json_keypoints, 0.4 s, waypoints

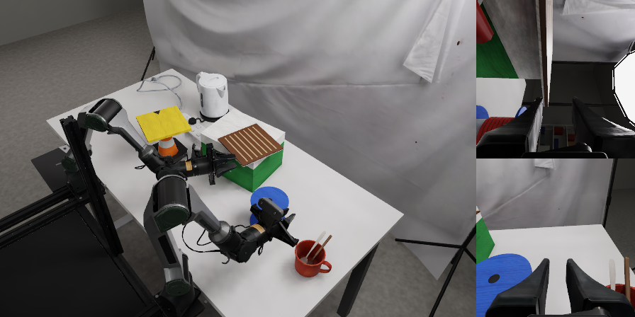R 345 -369 171, 97 6 -24, 4 -100 -9, 19. L 364 -95 181, 89 -47 -1, 2 3 100, 32. Camera -230 -798 1037, 49 55 -68, 75 -67 0
{"right": {"points": [229.2, -376.2, 199.7, 344.7, -349.8, 172.5, 346.2, -388.6, 169.0]}, "left": {"points": [257.9, -38.7, 181.8, 364.6, -93.9, 207.0, 363.5, -95.2, 154.9]}}

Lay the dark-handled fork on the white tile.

{"right": {"points": [237.8, -421.1, 184.2, 353.8, -408.3, 150.0, 351.5, -446.6, 149.4]}, "left": {"points": [259.6, -38.9, 166.2, 369.2, -88.0, 191.3, 369.1, -87.8, 140.4]}}
